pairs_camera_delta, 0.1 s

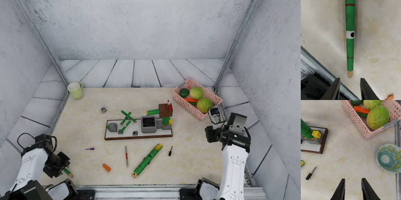R 290 147 768, -12 -2 99, 98 -14 11, 26. L -436 352 785, 0 65 76, 54 -64 54, 34. Camera 881, 0 -65 -76

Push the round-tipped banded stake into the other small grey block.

R: position x=+0 y=+0 z=+0 | L: position x=+0 y=+1 z=+1 rotation rx=+0.0 ry=+0.1 rz=+0.1 grip=+1
